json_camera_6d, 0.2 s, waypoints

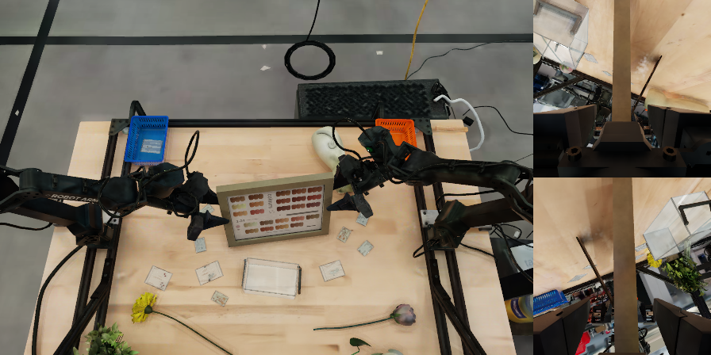R 158 54 975, -81 48 33, 11 69 -72, 56. L -107 85 960, 88 25 40, -12 -70 70, 54. Camera 1047, -1 -40 -91
{"right": {"position": [0.158, 0.054, 0.975], "rotation": [0.572, 0.544, 0.615, 0.113, 0.690, -0.715], "gripper": 0.056}, "left": {"position": [-0.107, 0.085, 0.960], "rotation": [-0.460, 0.665, 0.588, -0.119, -0.703, 0.701], "gripper": 0.054}}

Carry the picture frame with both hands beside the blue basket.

{"right": {"position": [0.156, 0.056, 0.976], "rotation": [0.573, 0.547, 0.611, 0.112, 0.686, -0.719], "gripper": 0.055}, "left": {"position": [-0.104, 0.086, 0.962], "rotation": [-0.456, 0.666, 0.590, -0.119, -0.703, 0.701], "gripper": 0.054}}
